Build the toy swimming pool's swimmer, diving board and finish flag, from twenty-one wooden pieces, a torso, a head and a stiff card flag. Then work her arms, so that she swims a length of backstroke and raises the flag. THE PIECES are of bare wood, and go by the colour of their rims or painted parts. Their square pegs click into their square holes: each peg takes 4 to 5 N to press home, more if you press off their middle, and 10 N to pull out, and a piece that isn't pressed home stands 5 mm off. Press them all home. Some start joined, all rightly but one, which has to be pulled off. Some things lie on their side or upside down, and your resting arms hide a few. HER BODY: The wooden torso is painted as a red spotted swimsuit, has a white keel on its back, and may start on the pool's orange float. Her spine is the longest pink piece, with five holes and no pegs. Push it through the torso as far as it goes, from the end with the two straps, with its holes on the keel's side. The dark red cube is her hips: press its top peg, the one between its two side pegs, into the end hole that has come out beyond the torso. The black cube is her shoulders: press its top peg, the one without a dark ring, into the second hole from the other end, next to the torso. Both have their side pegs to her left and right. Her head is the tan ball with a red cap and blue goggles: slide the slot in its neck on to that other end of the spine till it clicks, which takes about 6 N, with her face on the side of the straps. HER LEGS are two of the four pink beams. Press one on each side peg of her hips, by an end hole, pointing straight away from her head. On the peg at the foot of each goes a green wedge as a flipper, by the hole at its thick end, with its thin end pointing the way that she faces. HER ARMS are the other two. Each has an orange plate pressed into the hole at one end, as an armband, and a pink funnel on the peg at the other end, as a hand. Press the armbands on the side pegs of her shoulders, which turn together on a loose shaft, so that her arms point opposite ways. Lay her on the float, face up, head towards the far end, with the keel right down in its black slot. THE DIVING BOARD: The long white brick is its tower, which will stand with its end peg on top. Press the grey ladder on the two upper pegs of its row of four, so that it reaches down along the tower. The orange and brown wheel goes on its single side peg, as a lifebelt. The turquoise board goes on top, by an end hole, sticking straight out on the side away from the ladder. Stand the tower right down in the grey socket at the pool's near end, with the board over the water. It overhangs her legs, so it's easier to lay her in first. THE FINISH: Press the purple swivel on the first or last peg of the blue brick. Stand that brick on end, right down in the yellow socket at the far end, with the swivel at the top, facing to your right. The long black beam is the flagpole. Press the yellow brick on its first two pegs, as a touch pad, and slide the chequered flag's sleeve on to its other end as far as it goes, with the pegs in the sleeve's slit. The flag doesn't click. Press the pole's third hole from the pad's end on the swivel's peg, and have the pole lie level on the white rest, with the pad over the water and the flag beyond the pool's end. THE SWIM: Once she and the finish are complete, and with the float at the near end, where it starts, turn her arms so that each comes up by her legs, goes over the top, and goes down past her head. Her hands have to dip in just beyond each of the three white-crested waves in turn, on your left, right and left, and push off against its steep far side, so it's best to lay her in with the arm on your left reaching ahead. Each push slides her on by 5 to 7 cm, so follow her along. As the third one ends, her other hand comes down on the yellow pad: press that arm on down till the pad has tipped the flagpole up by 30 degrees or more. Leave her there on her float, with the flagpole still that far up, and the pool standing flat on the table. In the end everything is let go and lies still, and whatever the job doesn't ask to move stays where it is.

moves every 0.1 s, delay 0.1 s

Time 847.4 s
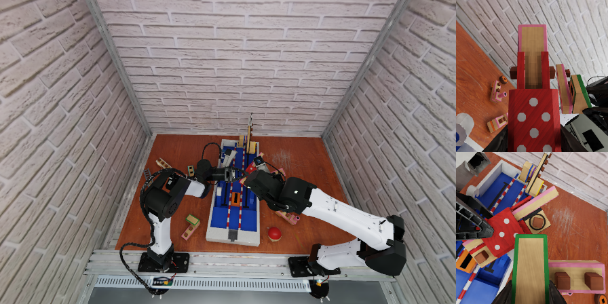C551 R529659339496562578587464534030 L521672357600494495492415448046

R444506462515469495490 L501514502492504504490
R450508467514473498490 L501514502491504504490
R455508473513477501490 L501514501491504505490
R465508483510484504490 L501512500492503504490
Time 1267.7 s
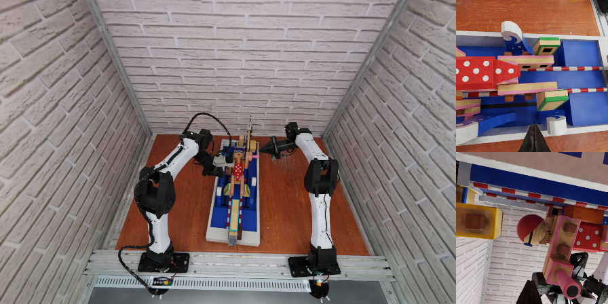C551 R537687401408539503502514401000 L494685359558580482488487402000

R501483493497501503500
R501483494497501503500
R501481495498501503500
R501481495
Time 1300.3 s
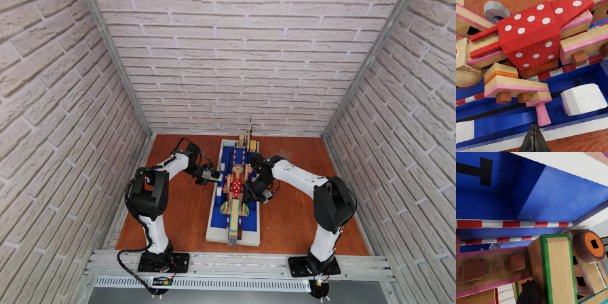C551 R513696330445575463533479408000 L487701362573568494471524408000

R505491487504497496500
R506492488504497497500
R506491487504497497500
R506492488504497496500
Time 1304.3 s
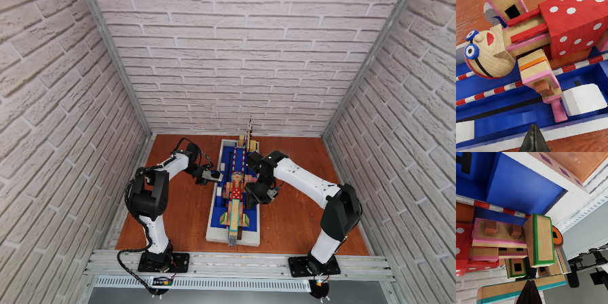C551 R518685322461584462545481413000 L487701362573568494471524407000

R500498508
R500498508
R500499508
R499499508
R499499508
R499499509
R499499509
R500499508
R500498508
R500498508
R500498508
R500498508
R499498508
R499498507
R499500505
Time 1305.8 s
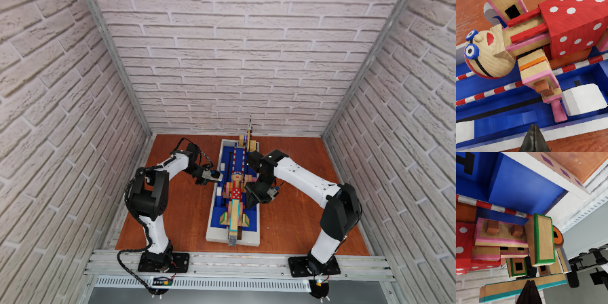C551 R518685323461584462545482413000 L487701362573568494471524407000

R500500503
R500500503
R500500503
R500500503
R500500503
R500500503
R500500502
hold
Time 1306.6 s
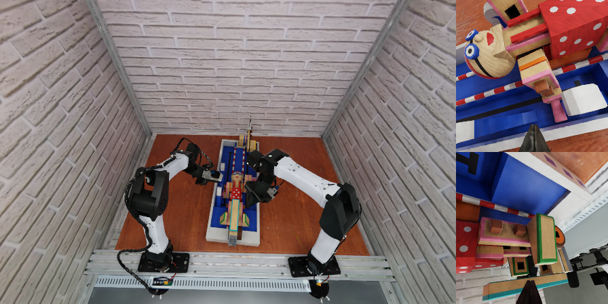C551 R518685323461584463545482413000 L487701362573568494471524407000

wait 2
R504489513499504503500
R508478526498508506500
R514471545496514511500
R518471553493516515500
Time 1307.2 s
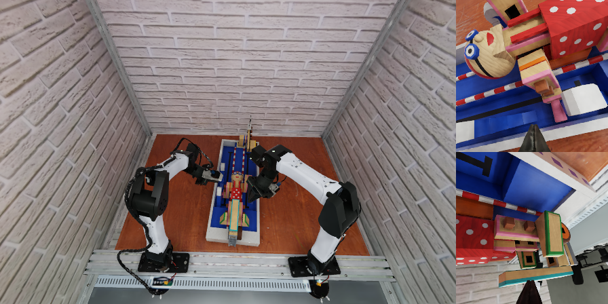C551 R520679332453582467538485409000 L487701362573568494471524407000

R520480554491517517500
R518488553490517518500
R513496544491514517500
R508499539493512516500
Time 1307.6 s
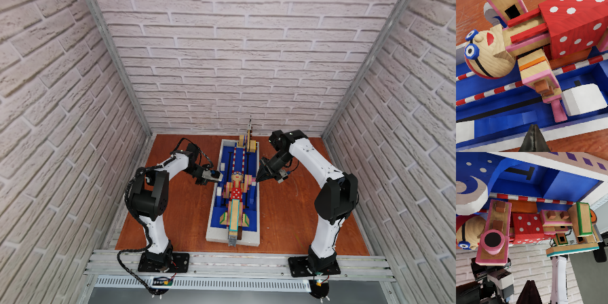C551 R530676353435572474520483404000 L487701362573568494471524407000

R504502530495509514500
R502502525497508512500
R499503520498506510500
R498503518500505509500
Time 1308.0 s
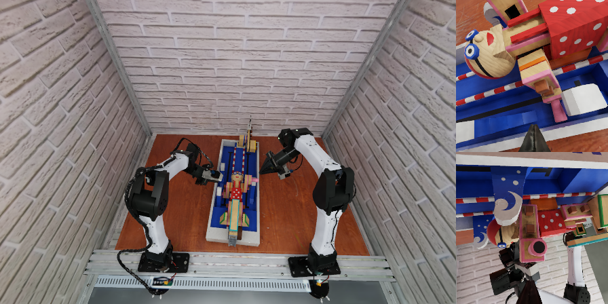C551 R533678361426563477512479403000 L487701362573568494471524408000

R498503516500504507500
R499503514500504506500
R498503511500503505500
R497502509501502505500
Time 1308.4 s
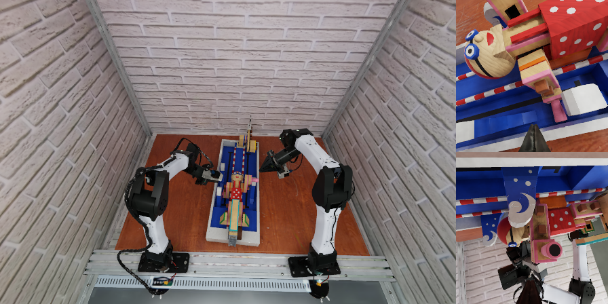C551 R534680365423560479510479403000 L487701362573568494471524408000

R497502508501502505500
R498502507500502504500
R498502506500502503500
R498502504499501503500
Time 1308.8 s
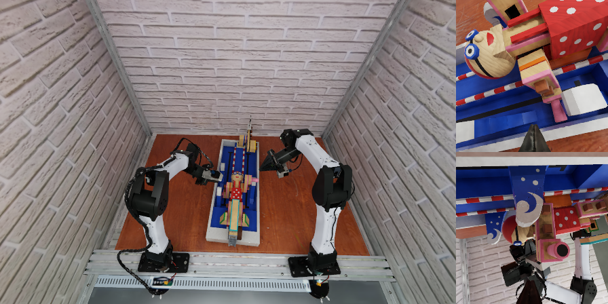C551 R534680366422559481509480402000 L487701362573568494471524408000

R497502503
R497501502
R497500502
R497499502
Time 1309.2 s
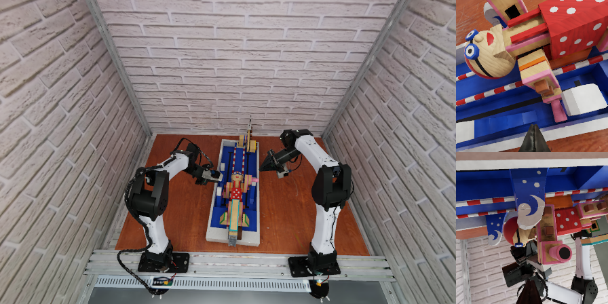C551 R534681367422559480509479403000 L487701362573568494471524408000

R497499502
R497499502
R498500502
R499500502
hold
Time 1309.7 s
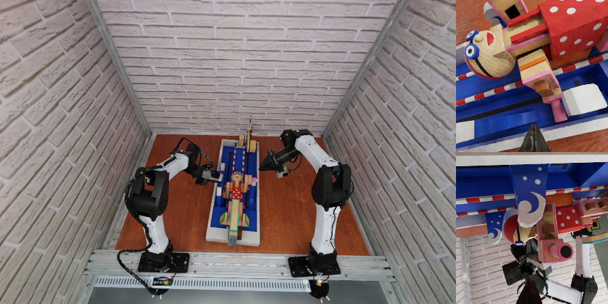C551 R533680367420557480509479403000 L487701362573568494471524408000

hold
R490507498
R480514495
R472521492
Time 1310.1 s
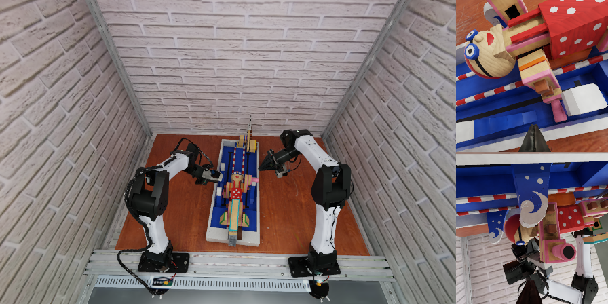C551 R532683368420557481508479403000 L487701362573568494471524408000

R466520490
R473506488503501501500
R484495486505502501500
R492484483507500500500
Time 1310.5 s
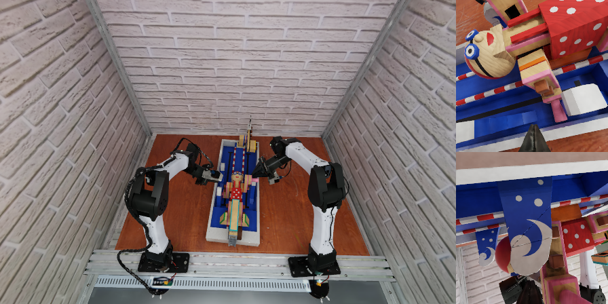C551 R524692363421557478509475404000 L487701362573568494471524408000

R494477481509497499500
R493480479510494498500
R494488475509492496500
R496494474509492495500
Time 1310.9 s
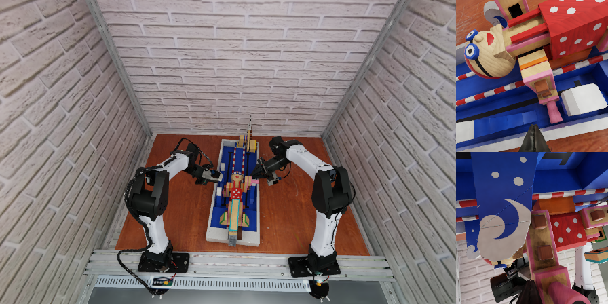C551 R522687358421558478512481403000 L487701362573568494471524408000

R498497474510491494500
R498499474511491494500
R498500476512491494500
R499502477512491494500
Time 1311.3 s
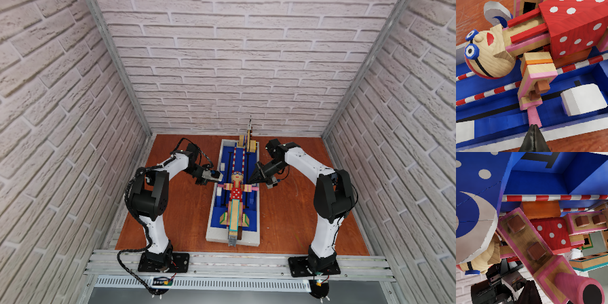C551 R520687351425562475520485403000 L487701362573568494471524408000

R499503480512491494500
R499505483513491494500
R499506484513491494500
R500503489511493496500
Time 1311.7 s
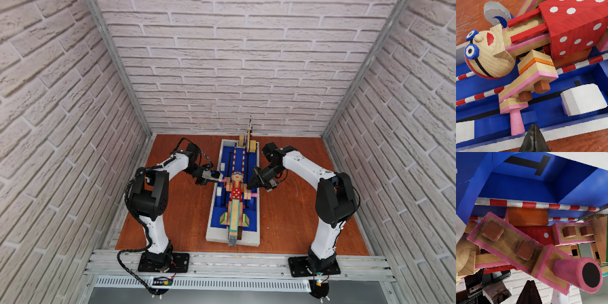C551 R518690346430567473527490404000 L487701362573568494471524408000

R502499494509495497500
R509489501508497498500
R515480504507498498500
R523468509506499498500
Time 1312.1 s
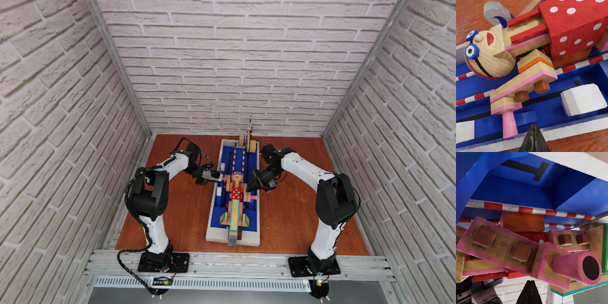C551 R519690345432568473531492405000 L487701362573568494471524408000

R529460512505499498500
R525470506504499497500
R517485496501497496500
R509499489499497496500
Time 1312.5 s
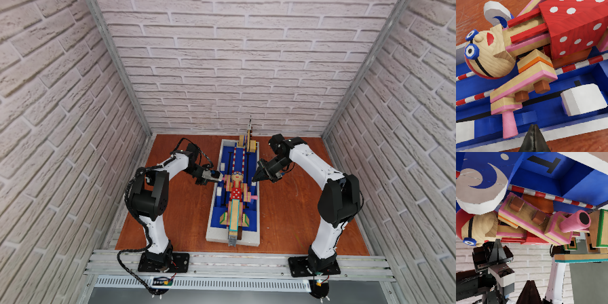C551 R525679351430568478528498404000 L487701362573568494471524408000

R505501490499497496500
R504501494501498497500
R503501495501498497500
R503501496501498497500
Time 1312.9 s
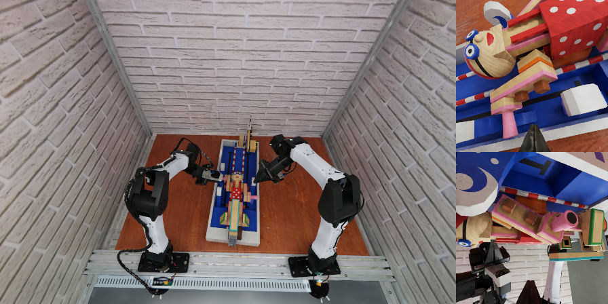C551 R526679349431568476529496404000 L487701362573568494471524408000

R503501496501498497500
R503501496501498497500
R502501497502499497500
R502501497502499497500
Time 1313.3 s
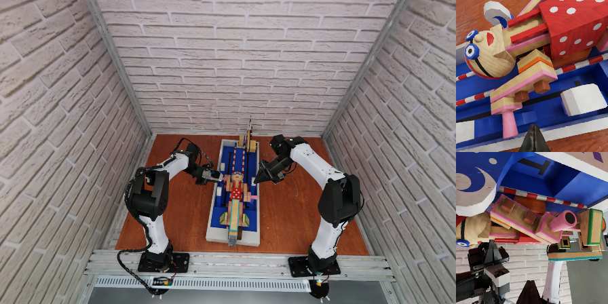C551 R526679349431568476530496405000 L487701362573568494471524408000

R502501497502499497500
R502501497502499497500
R502501497502499497500
R502501497502499497500
R502500497502499497500
R501500497
R501499497
